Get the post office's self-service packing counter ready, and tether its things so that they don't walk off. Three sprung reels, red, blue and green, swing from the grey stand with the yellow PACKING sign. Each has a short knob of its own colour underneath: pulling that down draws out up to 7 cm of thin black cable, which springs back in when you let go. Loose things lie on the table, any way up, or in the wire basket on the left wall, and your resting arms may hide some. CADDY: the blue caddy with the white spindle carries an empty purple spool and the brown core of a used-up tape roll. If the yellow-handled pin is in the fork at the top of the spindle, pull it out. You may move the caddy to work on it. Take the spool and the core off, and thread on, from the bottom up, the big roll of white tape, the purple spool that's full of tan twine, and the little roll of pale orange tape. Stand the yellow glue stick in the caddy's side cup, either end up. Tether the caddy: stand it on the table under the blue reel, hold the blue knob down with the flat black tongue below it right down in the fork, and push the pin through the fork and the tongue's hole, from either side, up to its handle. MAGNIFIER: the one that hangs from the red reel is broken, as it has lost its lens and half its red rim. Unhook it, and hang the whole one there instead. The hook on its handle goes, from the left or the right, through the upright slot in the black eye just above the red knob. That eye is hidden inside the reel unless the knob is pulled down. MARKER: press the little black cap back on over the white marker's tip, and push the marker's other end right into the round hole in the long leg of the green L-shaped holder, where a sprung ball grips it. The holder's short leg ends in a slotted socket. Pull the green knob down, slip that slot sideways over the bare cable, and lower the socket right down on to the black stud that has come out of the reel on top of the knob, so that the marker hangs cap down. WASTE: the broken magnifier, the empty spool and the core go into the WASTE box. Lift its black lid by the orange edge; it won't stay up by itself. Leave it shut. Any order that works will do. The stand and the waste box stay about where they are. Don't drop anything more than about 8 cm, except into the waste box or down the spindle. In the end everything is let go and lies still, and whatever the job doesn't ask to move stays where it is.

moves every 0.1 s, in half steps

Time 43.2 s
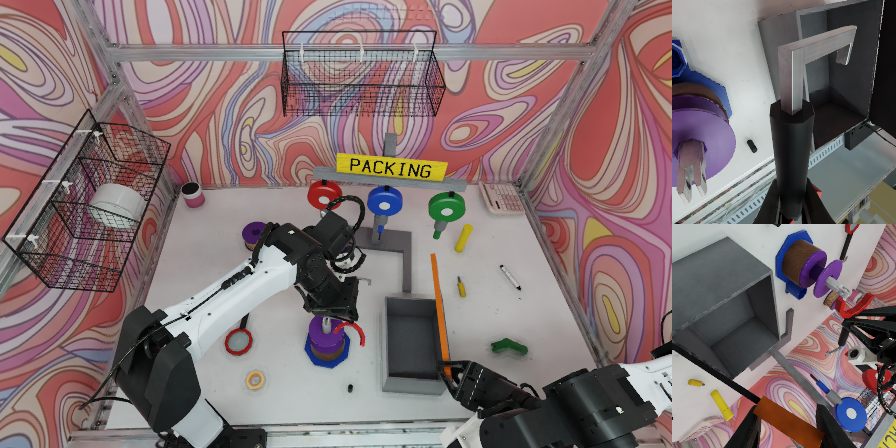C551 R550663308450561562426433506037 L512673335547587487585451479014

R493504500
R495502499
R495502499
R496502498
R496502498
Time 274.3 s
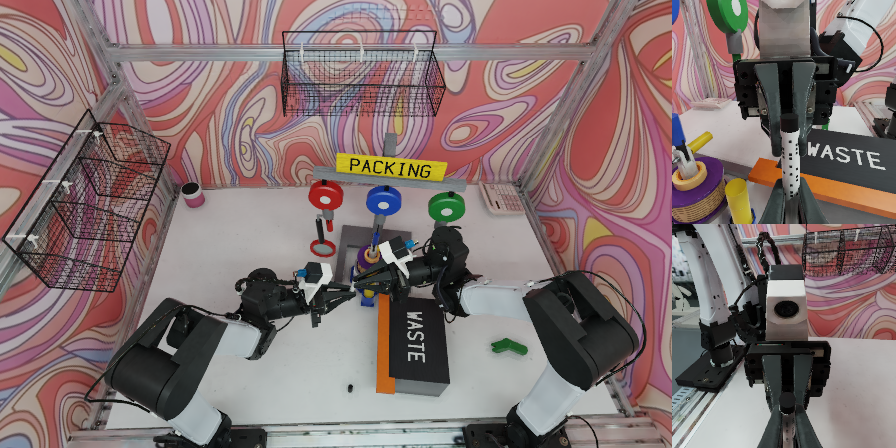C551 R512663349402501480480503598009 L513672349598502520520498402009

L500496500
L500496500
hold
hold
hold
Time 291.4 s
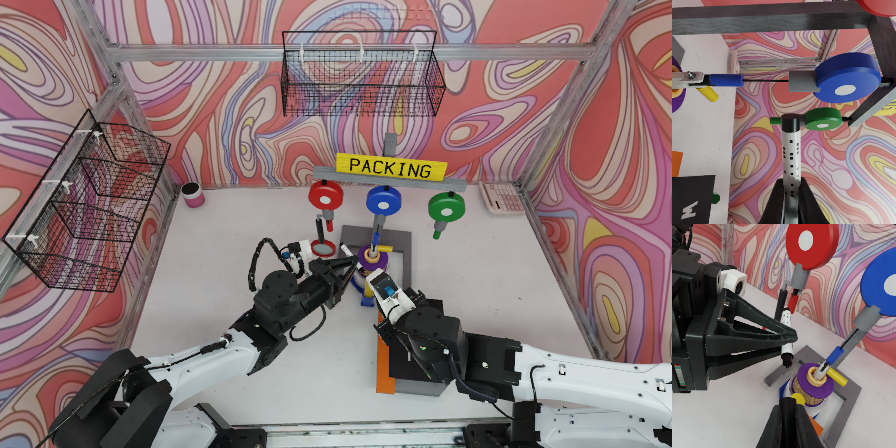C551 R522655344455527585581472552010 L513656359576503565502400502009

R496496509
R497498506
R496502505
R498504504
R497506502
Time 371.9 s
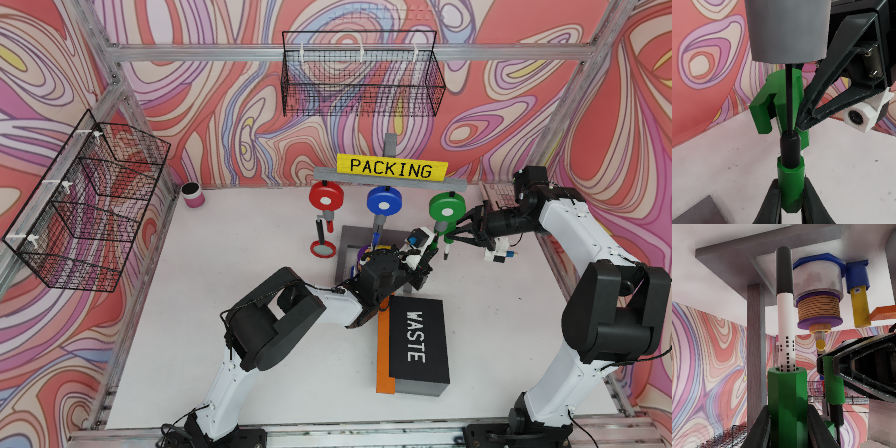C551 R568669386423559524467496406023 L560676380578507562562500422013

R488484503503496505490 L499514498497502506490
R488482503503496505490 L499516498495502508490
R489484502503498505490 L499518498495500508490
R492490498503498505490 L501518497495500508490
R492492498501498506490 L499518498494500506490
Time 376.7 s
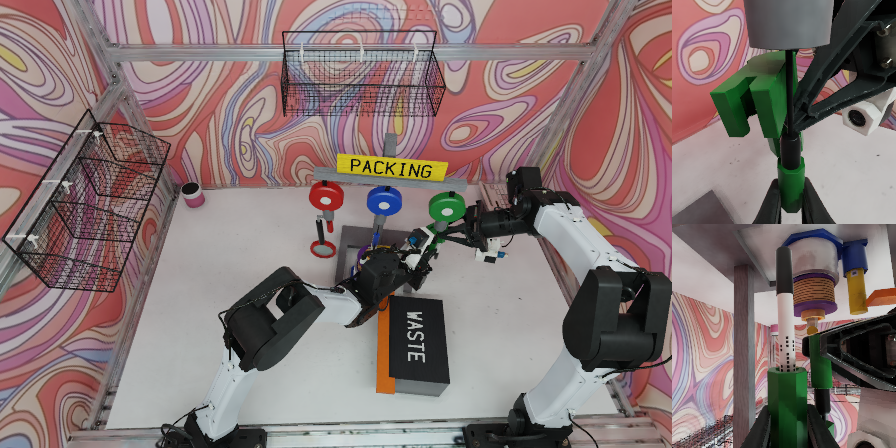C551 R562667385420555524470497405023 L560677380578510562562501422014

R502504499
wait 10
R506514503
R511524507499502498490
R511528507
R510530508501502497490
R507532508 L501496502
R509536507 L501496502
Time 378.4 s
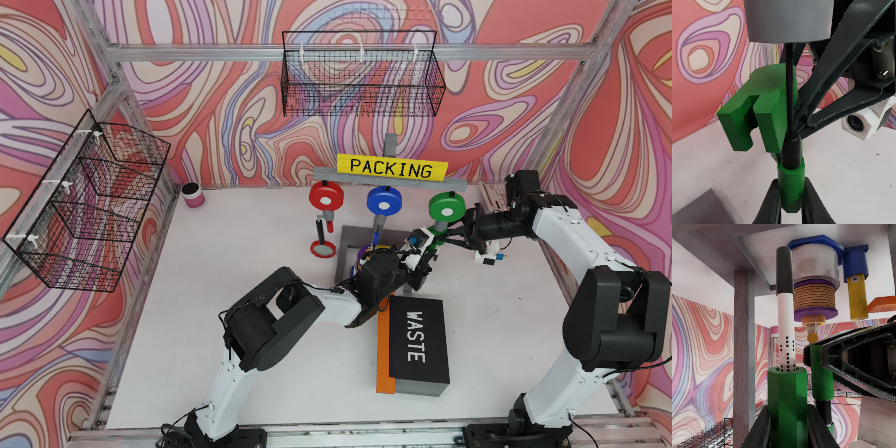C551 R562669385420555524469497405023 L560677380578510562562501422014

R509536504 L501496502
R508536502 L501496502
R507530500 L501494502
R507524500 L503488501
R508520502 L503484501
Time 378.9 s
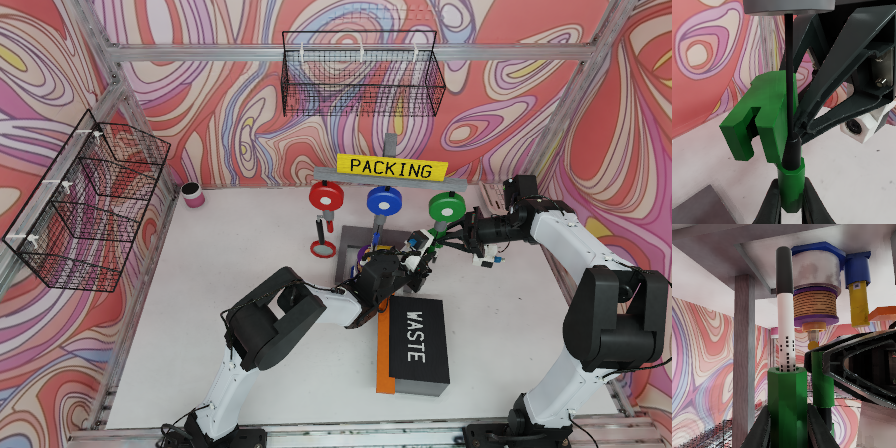C551 R562671385420554525470498405023 L560679380578511562562501422014

R508520502 L503484501
R508520502 L501484502
R508520502 L501484502
R507520500 L501484502
R507518500 L503484501
R507516500 L503482501
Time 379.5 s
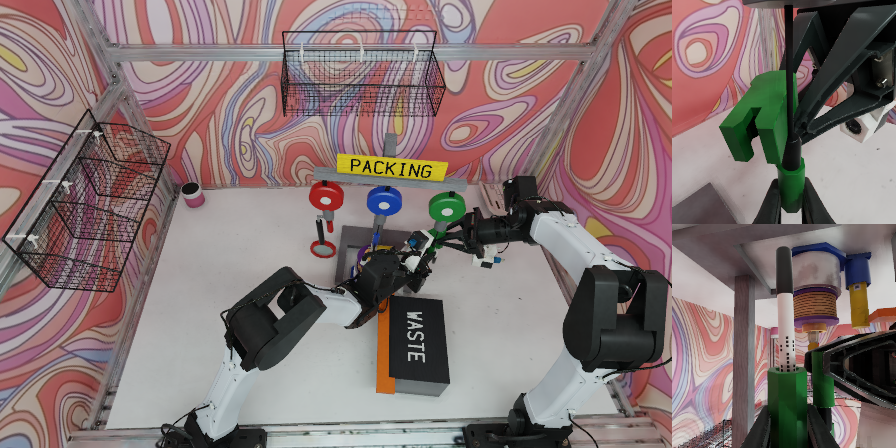C551 R562672385419554525470499405023 L560679380578512562562500422014

R505516501495502496490 L501482502
R505514501495502496490 L501480502
R505514501495502496490 L501482502
R505514501 L501482502
R505512501 L501482502
R504510502 L503482501
R504510502 L503480501
R504508502 L503480501504500495490
R504508502 L501482502
R504508502 L501482502
R505508501 L501482502
R504508502 L501482502
R504508502 L501482502
R504508502 L501482502
R504508502 L503482501
R504508502 L503484501
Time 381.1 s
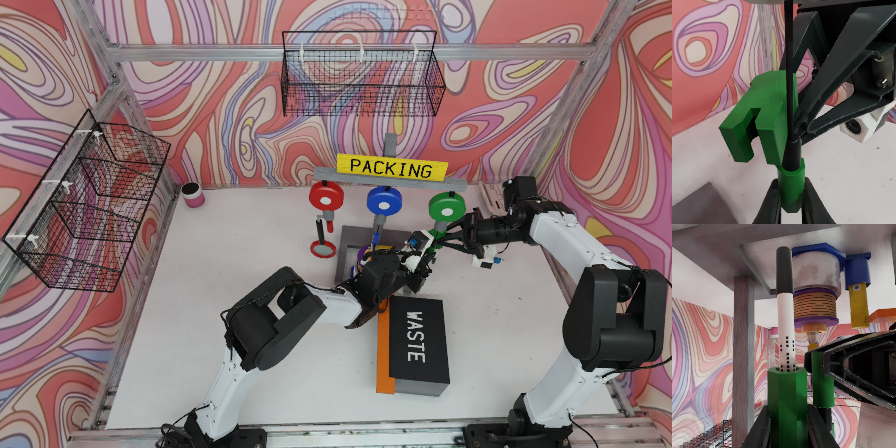C551 R562672385419554525470498405023 L560680380578512562562500422014

R504510502 L501484502
R504510502 L501484502
R504510502 L500486500
R506514503497502495490 L500478500506500494490
R509516504496502493490 L501470502507500491490
R509516504498502492490 L501470502507500491490
R509518504498502492490 L500468500507500491490
R509516504497504490490 L500468500507500491490
R509518504497504490490 L500468500507500491490
R506514503496502493490 L500476500505500492490
R505512501497502495490 L500484500502500496490
R505512501 L500486500
R504510502 L500488500
R504510502 L500488500
R505510501 L500488500
R505510501 L500488500
R504510502 L500488500
R504510502 L500488500
R505510501 L500488500
R504510502 L500488500
R504512502 L500488500
R505510501 L502488499
R505510501 L500490500
R505512501 L500490500
R504510502 L500490500
R504510502 L500490500
R505510501 L500490500
R504510502 L500490500
R505512501 L500490500
R505512501 L500490500
R504512502 L500490500
R504512502 L500490500
R504512502 L500492500
R503490498495502496490 L500492500
R503470494495502496490 L500492500
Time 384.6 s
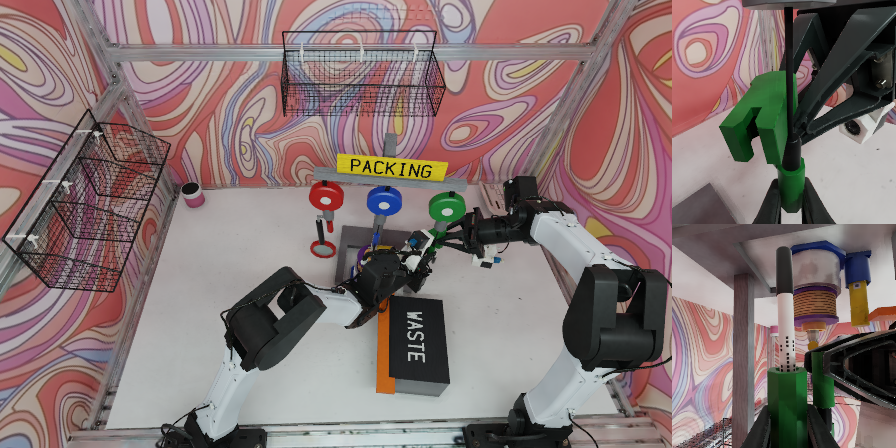C551 R562671385419553524470498405023 L560679380578511562562500422014

R502462492495500496490 L500492500
R500460493
R502468496 L500508500
R506476499 L500518500
R510482506 L500524500495500508490
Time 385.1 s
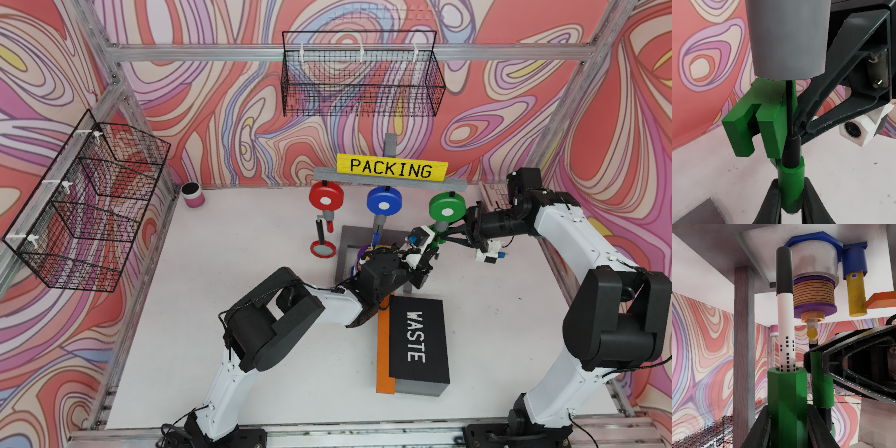C551 R563667385420555524470497405023 L560674380578506562562500421014

R514486512502500499490 L499528498495500508490
R518494515 L497532499494500510490
R524500516502504499490 L497532499494500510490
R521500516 L497532499494500510490
R517498513 L499532498494500510490
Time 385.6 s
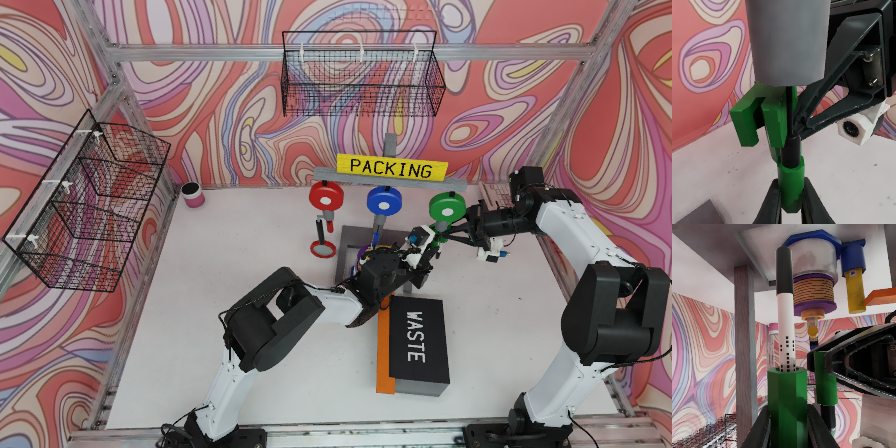C551 R564667385418553522471495404023 L561674380578506562562500421013

R514498512504504495490 L499530498493500509490
R514498512503504494490 L499530498493500509490
R514498512503504494490 L499530498493500509490
R514498512503504494490 L499530498495500508490
R514498512504504495490 L499528498495500508490
R514498512503504494490 L497528499495500508490
R514498512503504494490 L497526499495500508490
R514498512504504495490 L499526498495500508490
R512496512504502495490 L499524498495500508490
R507496508 L499522498497500506490
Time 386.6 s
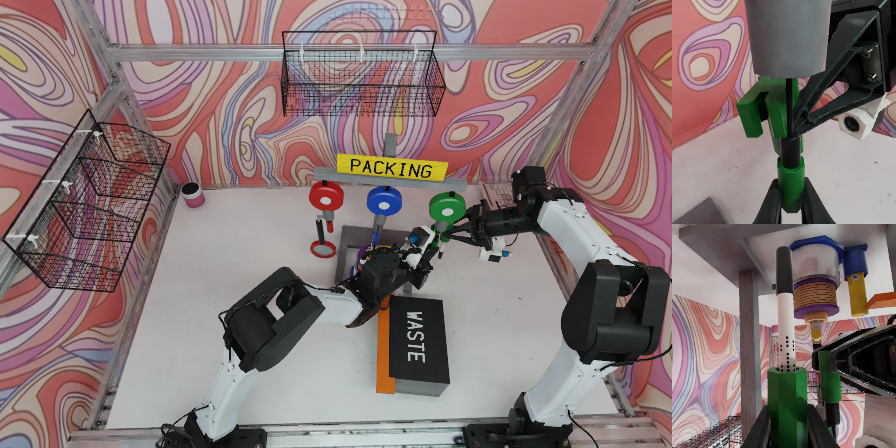C551 R566667386419554523470495405023 L561675380578507562562500422013

R504494507 L497520499497500506490
R500494504 L497518499
R499494503 L499516498
R497492502 L499516498
R496492500 L499514498
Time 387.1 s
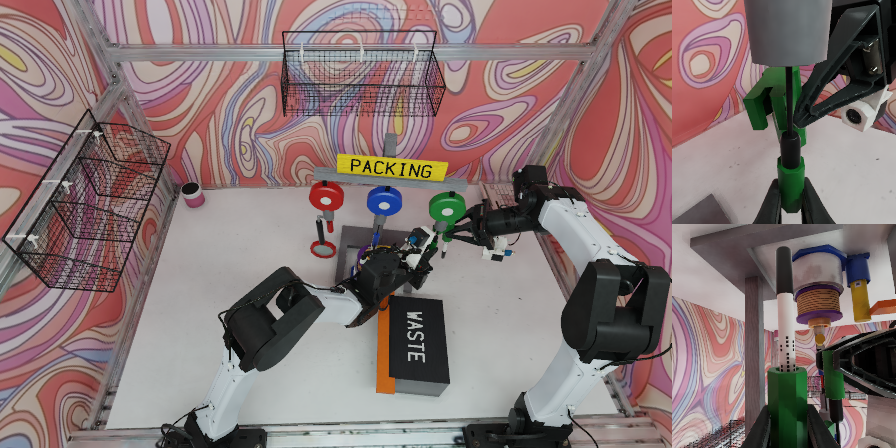C551 R567668387422558524469497405023 L560676380578508562562501422013

R493492500 L500512500
R487486498502498508490 L499512498
R486478496503498510490 L500510500
R486478496503498510490 L500510500
R486478496503498510490 L500510500
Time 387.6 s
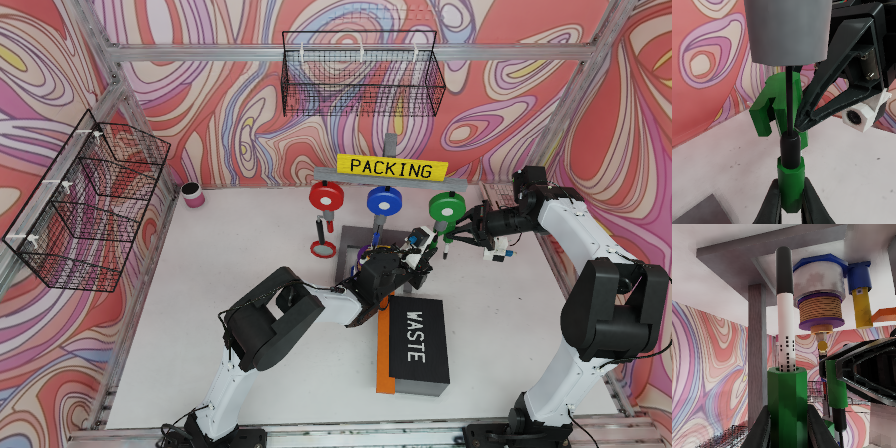C551 R568670387423559524468497405023 L560676380578508562562501422013

R486480496504498507490 L500510500
R492482498503498505490 L500510500
R495486496 L500510500
R496488498 L500510500
R498490497 L500510500
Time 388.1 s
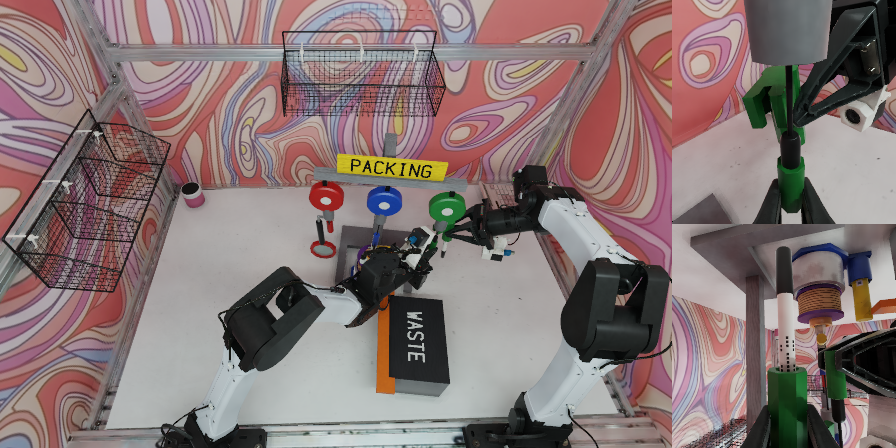C551 R567668387421556524469496405023 L560676380578508562562501422013

R499494498 L500510500
L500508500
L500508500
L500508500
L500508500
R488500495499500503490 L500508500
R478500490 L500508500
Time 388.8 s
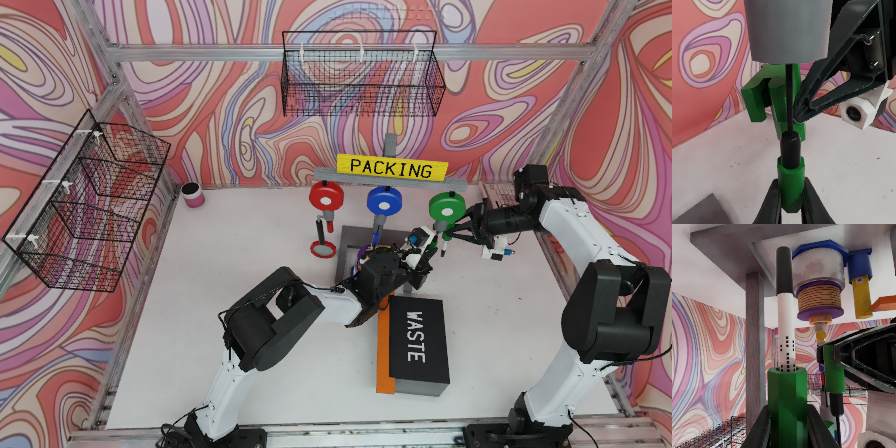C551 R567667387421556524469497405023 L560676380578508562562501422013

R481500491 L500508500
R487502494 L500506500
R497504499 L500506500
R500508500 L500506500
R500508500 L500506500
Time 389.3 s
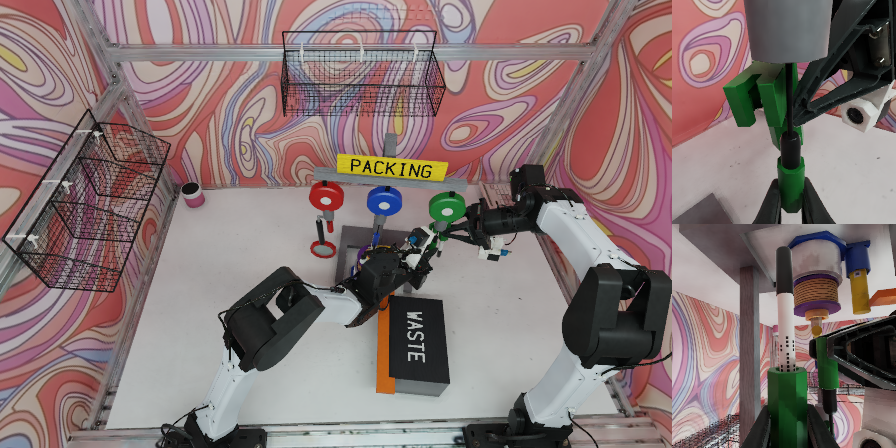C551 R564666386420555524469497405023 L560676380578508562562501422014

R500510500 L500506500
R496508498 L500506500
R491504496 L500506500
R490500494 L500506500
R489496493 L500506500
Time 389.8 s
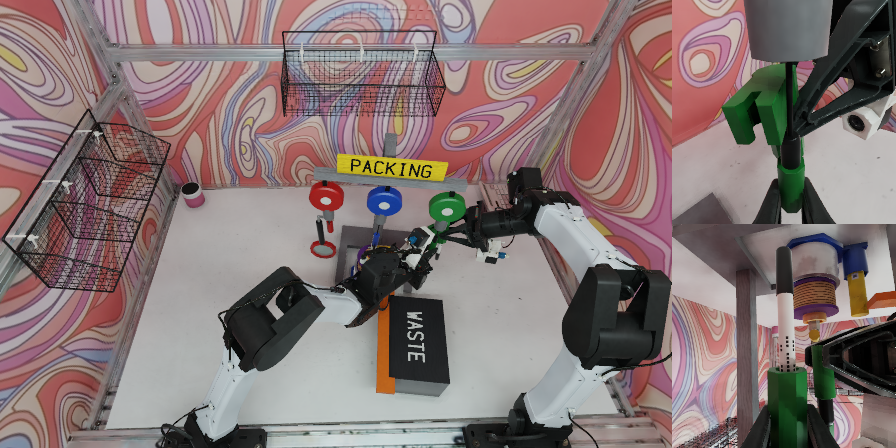C551 R563667385420555524469496405023 L560676380578509562562501422014

R492496495 L500504500
R496498498 L500504500
L500504500
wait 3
R510510506503500498490
R521520511
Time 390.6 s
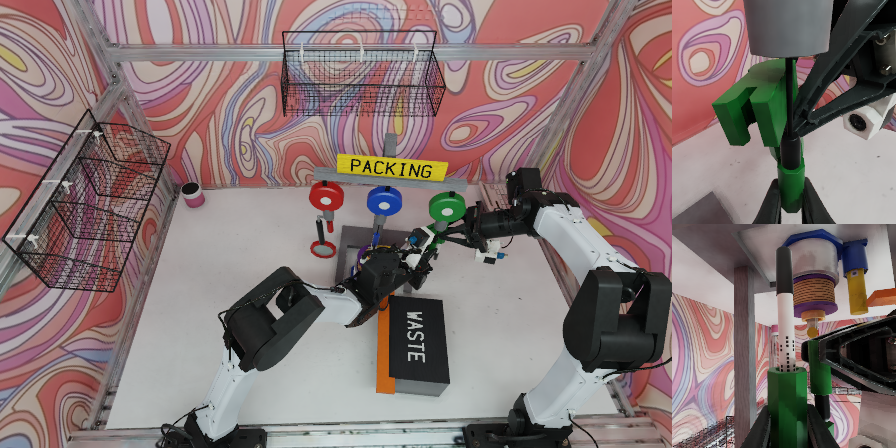C551 R562667385420554524469496405023 L560676380578509562562501422014

R523522512505502497490
R521524511
R514530508
R508532505
R503534501497500499490
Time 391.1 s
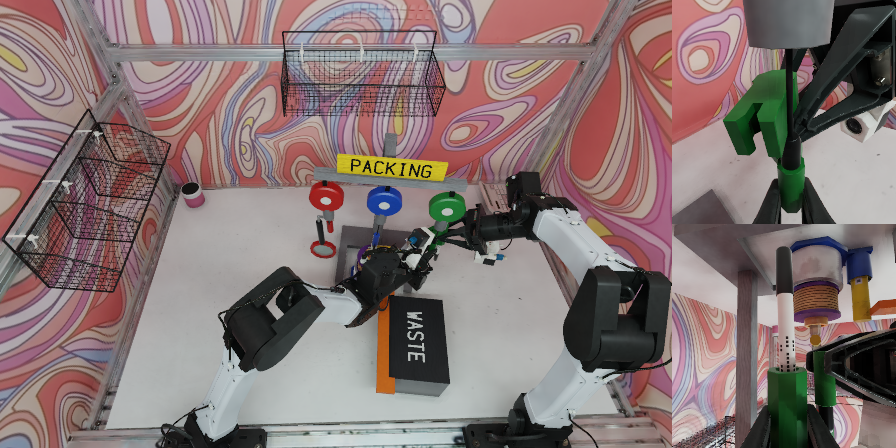C551 R563669385420554525469499405023 L560677380578510562562501422014

R501532497493500500490
R503526498492500498490 L500492500
R506524499492502498490 L500490500
R506524499492502498490 L500488500
R506524499492502498490 L500488500
R506522499494502497490 L500488500
R506522499494502497490 L500488500
R504522500494502497490 L500488500
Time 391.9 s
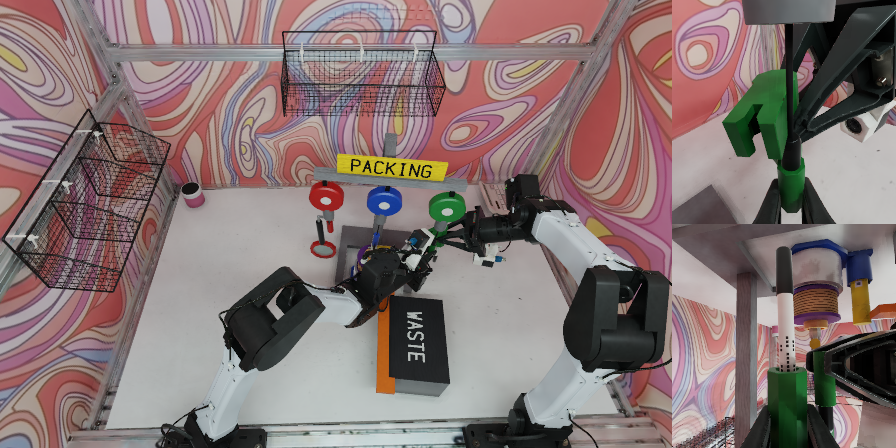C551 R563671385419553525469498405023 L560678380578512562562501422014

R505520501494502497490 L501486502
R505518501494500497490 L501486502504500495490
R505516501494500497490 L501486502504500495490
R504514500 L501484502504500495490
R504508502 L501480502504500495490
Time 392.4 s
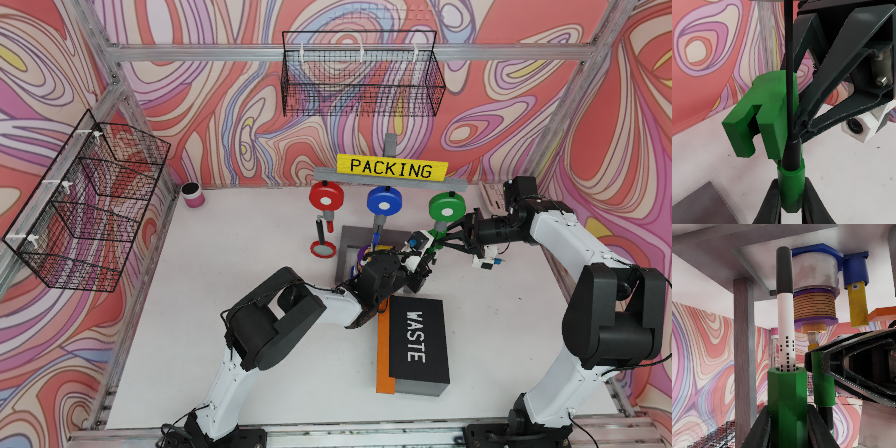C551 R563673385419554524469496405023 L560680380578513562562501422014

R505504504 L503476501504500495490
R504504502 L503476501504500495490
R504504502 L503478501504500495490
R502504503 L501478502504500495490
R502504503 L501478502504500495490
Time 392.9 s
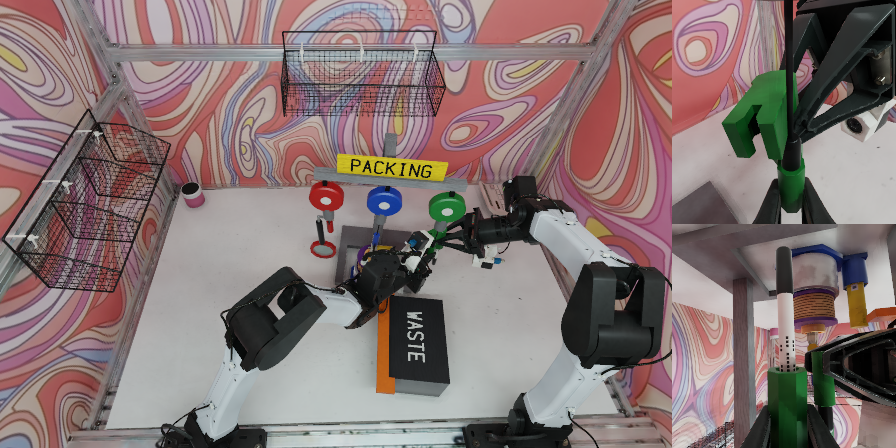C551 R563673385419554523470496405023 L560680380578513562562501422014

R502502503 L501478502504500495490
R504502502 L501478502504500495490
L503480501504500495490
L501480502504500495490
L501480502504500495490
L501480502504500495490
L503480501504500495490
L503480501
L501480502
L501482502
R503504501501502497490 L501474502505500492490
R505508501 L501466502507500491490
R505508501500502496490 L503464501508500490490
R505508501 L503462501508500490490
R505508501 L501464502508500490490
R505508501 L501462502508500490490
R503506501 L501470502505500492490
R502504499502502499490 L503480501504500495490
R502502499 L501482502
L501482502
L501482502
L501482502
L501482502
L501484502
L503484501
L501484502
L501484502
L501484502
L503484501
L503484501
L501486502
L501486502
R512486512509500507490 L501486502
R524470521519500512490 L503486501
R530466524520500514490 L501486502
R535472524519500512490 L499496498
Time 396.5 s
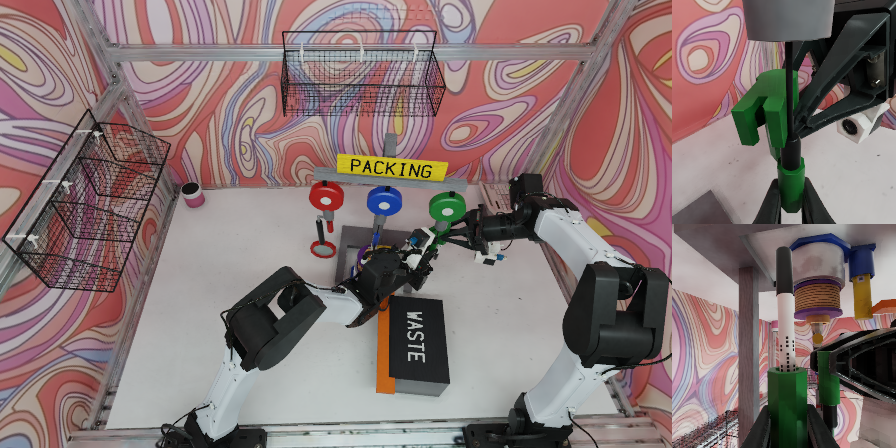C551 R564670386417551525470499405023 L560677380578510562562501422014

R532488507511500510490 L496506498
R528502488503500510490 L495514496
R520508483500500507490 L495516496496500505490
R503500482500498512490 L495532496492500510490
R487478487505494516490 L495556496487500517490
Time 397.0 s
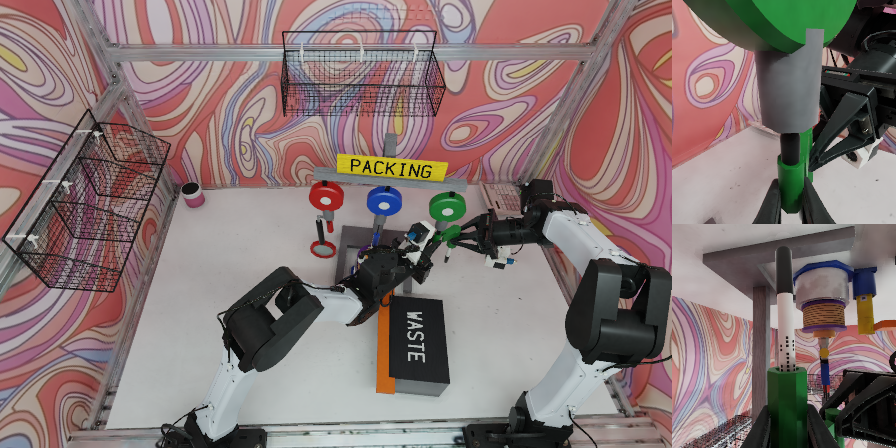C551 R571674386420553528467499406023 L561668380578499562562501422014

R485468490507494517490 L496570498483500519490
R484464493508494518490 L496574498484500521490
R484464493507494519490 L496574498484500521490
R484464493507494519490 L498574497483500519490
R484464493507496519490 L498572497483500519490
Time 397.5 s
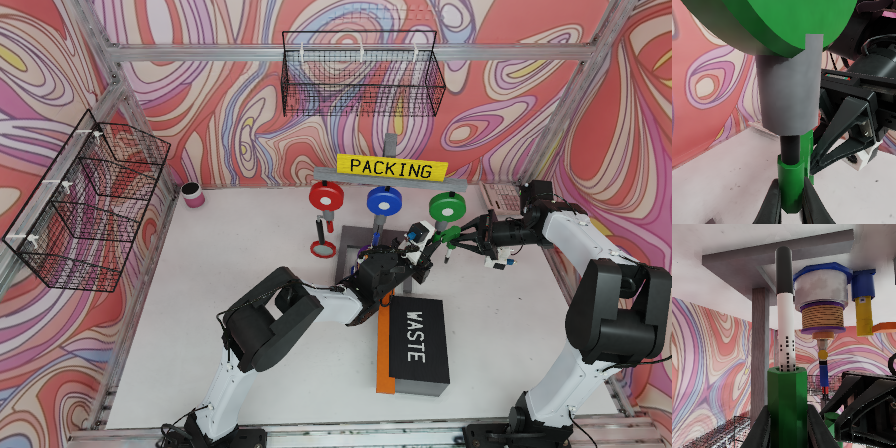C551 R571674386420553527468500405023 L561668380578499562562501422013

R484464493506496518490 L496570498483500519490
R488466495506496515490 L497564499485500518490
R490466499507496512490 L499560498487500517490
R493470500506498510490 L500556500487500517490
R496478500506498506490 L500554500487500517490
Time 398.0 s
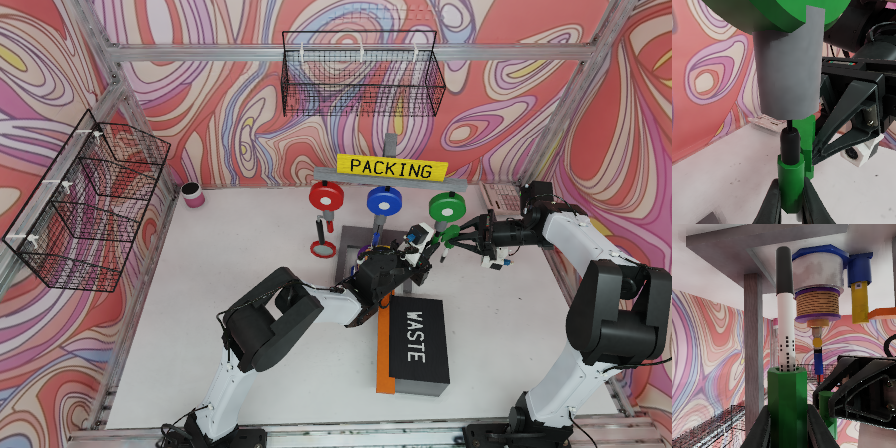C551 R569672385416547526470499405023 L560670380578500562562501422014

R499484503 L500552500488500514490
R499494503 L500550500488500514490
R502498503 L500548500488500514490
R502498503 L500546500489500513490
R502498503 L500544500489500513490
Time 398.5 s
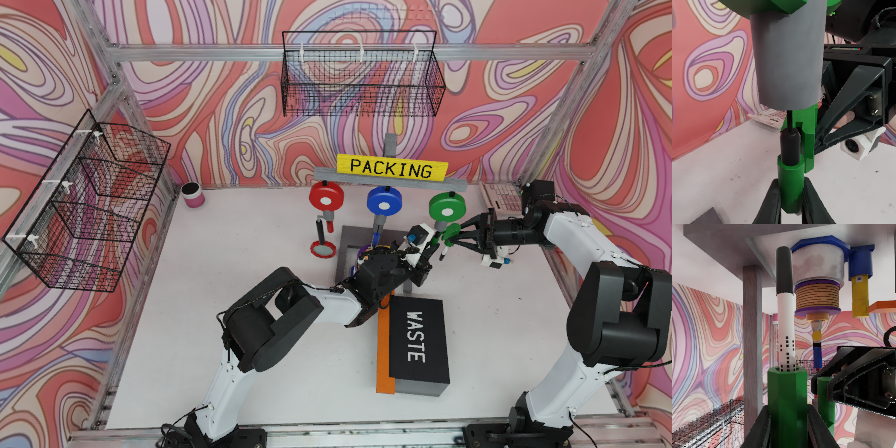C551 R569670385415546527470500405023 L560671380578502562562501422014

L500542500490500511490
L500540500490500511490
R500504500 L500540500490500511490
R500504500 L500538500490500511490
R500504500 L500536500492500510490
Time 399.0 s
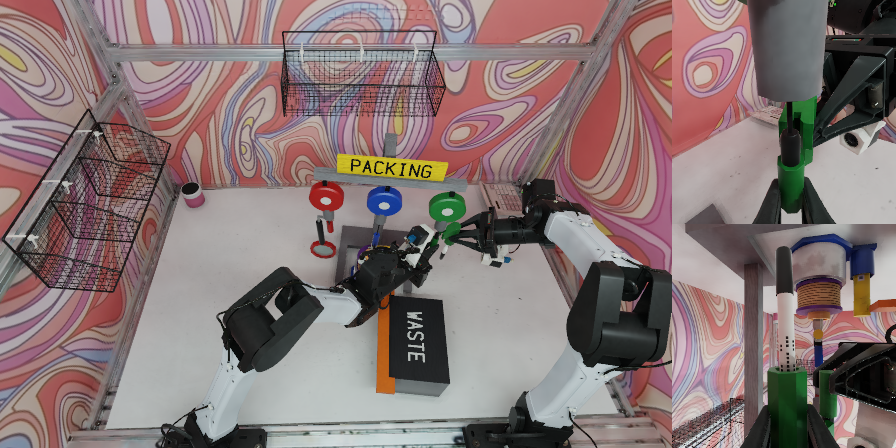C551 R569670385415545527470500405023 L560672380578504562562501422014

R500504500 L500534500492500510490
R500504500 L500532500493500509490
R500504500 L500530500493500509490
R500504500 L500528500492500507490
R500504500 L500526500494500506490
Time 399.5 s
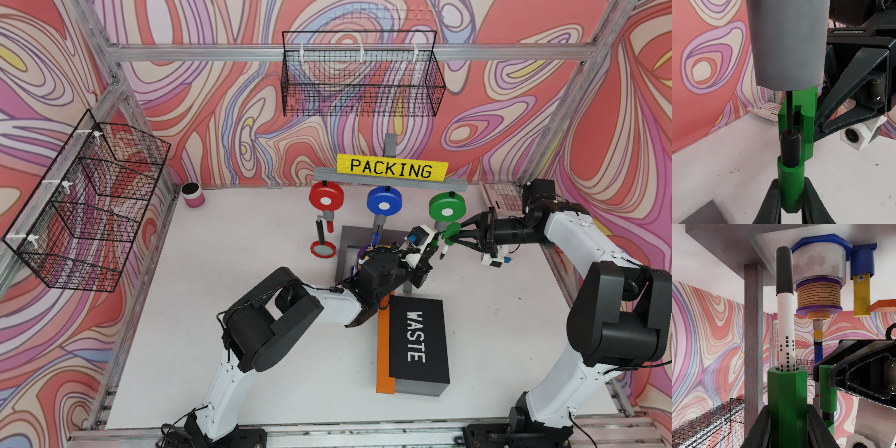C551 R569670385415545527470500405023 L560674380578506562562501422014

L500524500494500506490
R500504500 L500522500496500505490
L500520500496500505490
R500504500 L500518500
L500516500
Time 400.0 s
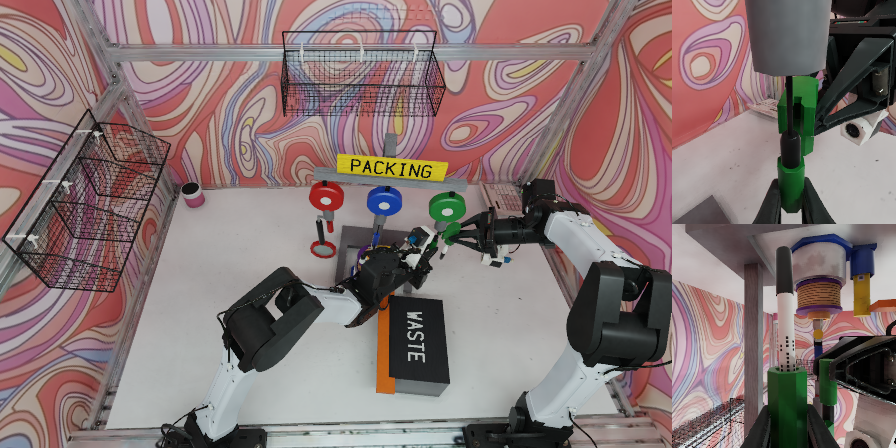C551 R569670385415545527470500405023 L560675380578508562562501422014

L500512500
L500510500
L500506500
hold
hold
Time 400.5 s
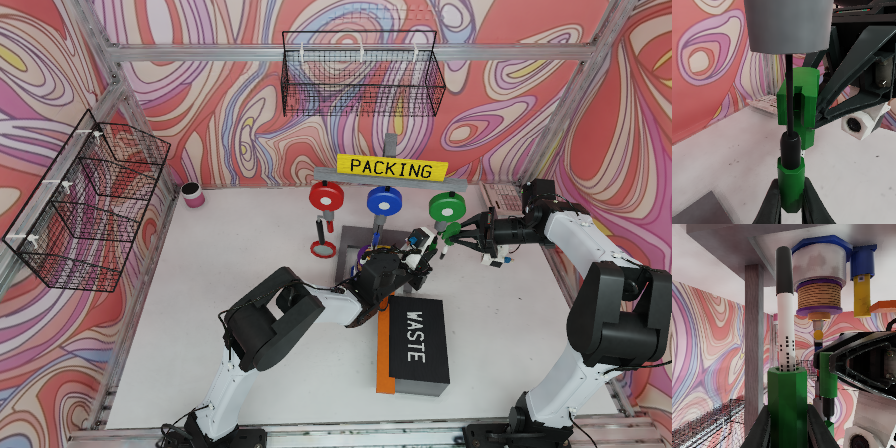C551 R569670385415546527470500405023 L560677380578509562562501422014

hold
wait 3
R497490502
R490480503500498496490
R491478501498500497490
R492478498
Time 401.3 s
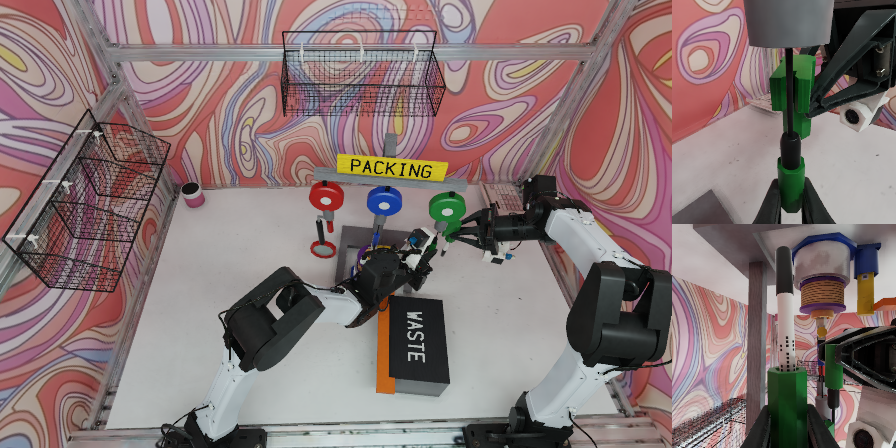C551 R569668386416547528469502405023 L560677380578510562562501422014

R492490491493500500490
R494492490491500501490
R494490490
R494488494
R495490496
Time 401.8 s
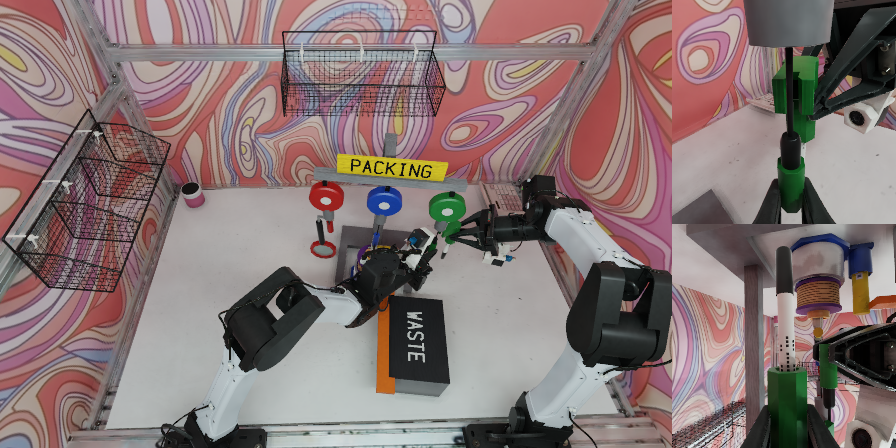C551 R569668385416548526469498405023 L560677380578510562562501422014

R494488497
R494490497
R494490497
R496494498
R499494498
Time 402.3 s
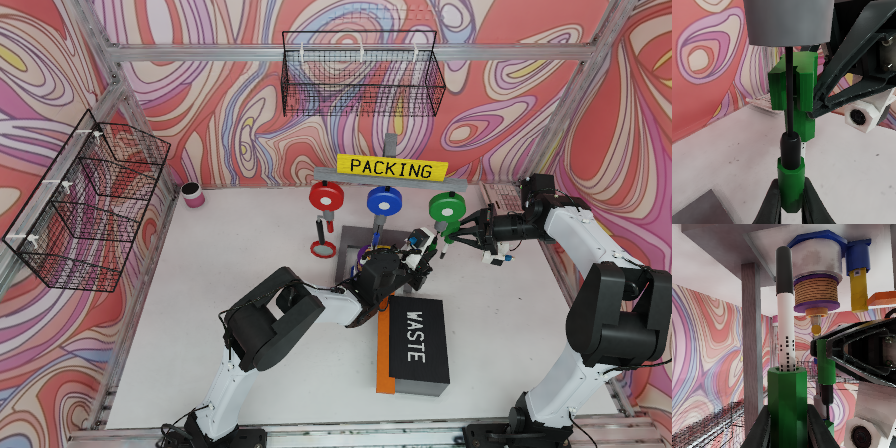C551 R568667385416548526469497405023 L560677380578510562562501422014

R500496500
R500496500
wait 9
R496502498501498506490
R490504494500498512490
R490506494501498509490
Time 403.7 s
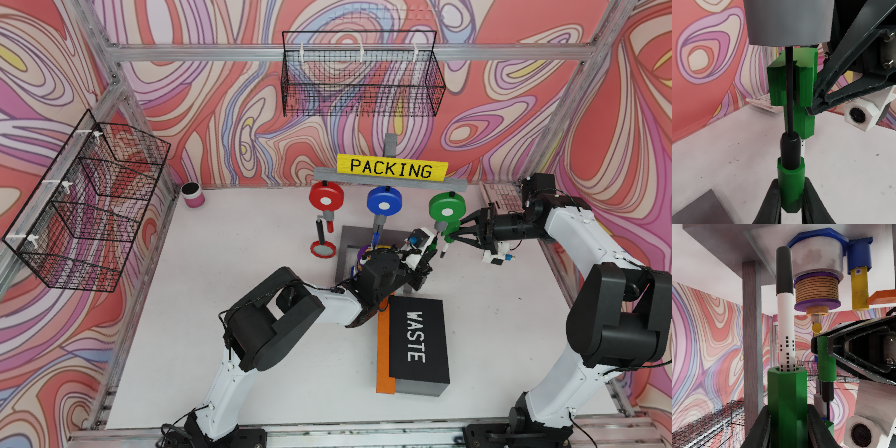C551 R568667385416547526469498405023 L560677380578510562562501422014

R489506493499500505490
R491502493
R491502493
R494506494
R495510496
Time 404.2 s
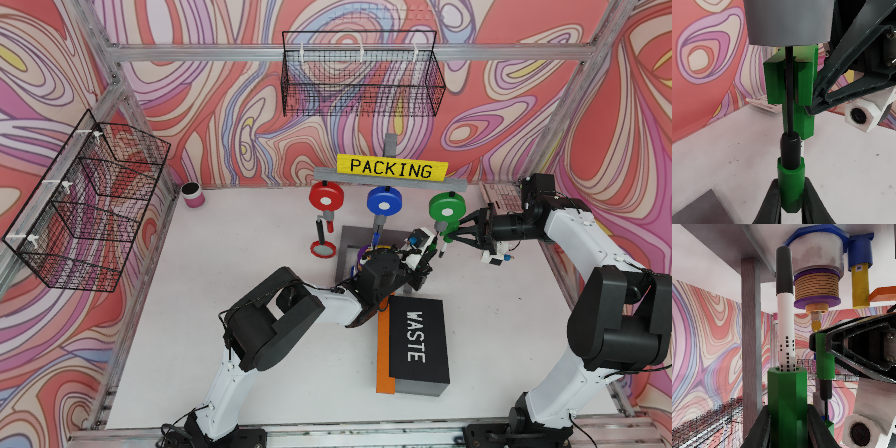C551 R568666385416547527469498405023 L560677380578510562562501422014

R491510493
R487506494
R486502492
R487498494
R492496495
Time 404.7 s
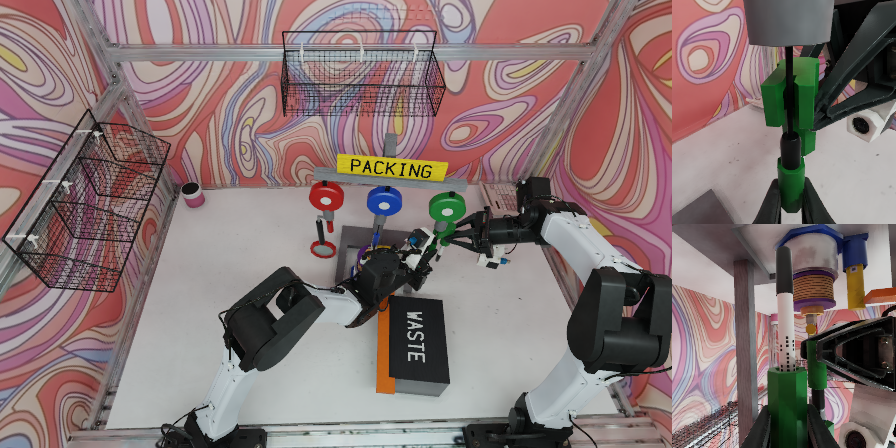C551 R566668383415547526469497405023 L560677380578510562562501422014

R496498498
hold
hold
hold
hold
hold
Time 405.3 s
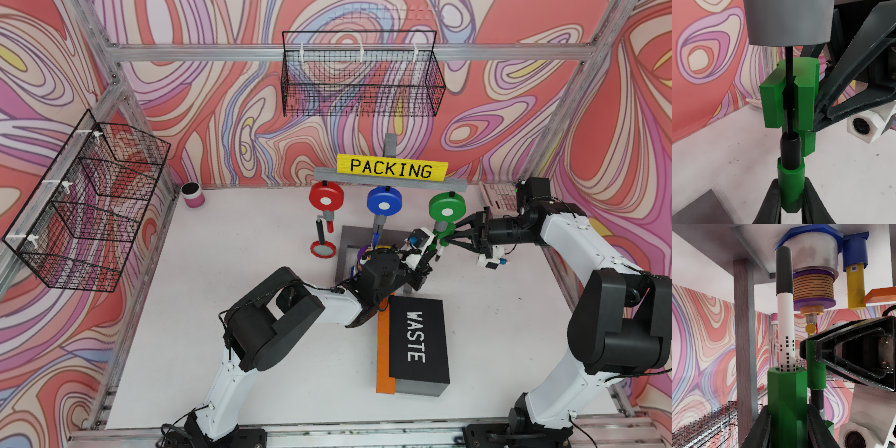C551 R565668383415546526469497405023 L560677380578510562562501422014

hold
hold
hold
R497502502504500502490
R495508503508500502490
R496518505505500501490
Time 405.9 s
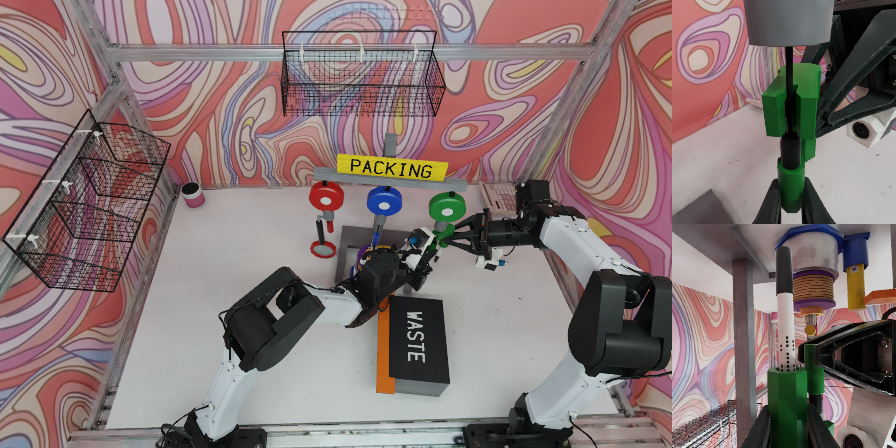C551 R565669383415545527469498405023 L560677380578510562562501422014

R499524510
R499524510
R500526507
R498528504
R498528501
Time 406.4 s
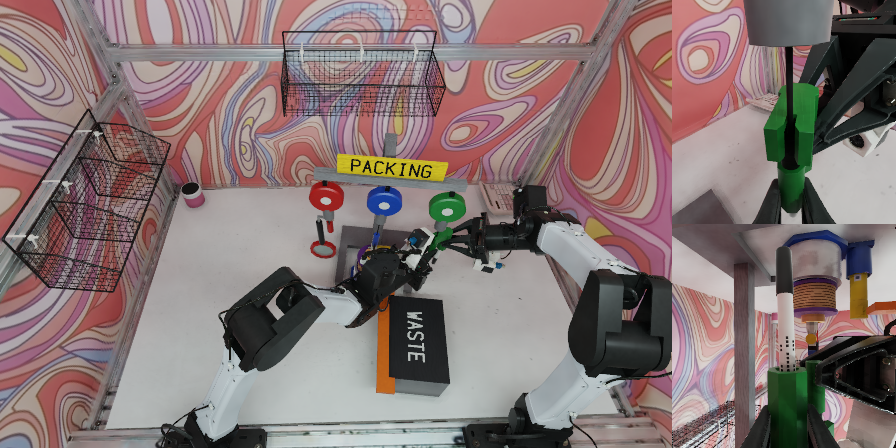C551 R565672383415545528469500405023 L560677380578510562562501422014

R498522501
R499516503
R499512503
R499510503
R498510501
R498510501
R498510501
R499510503
R499510503
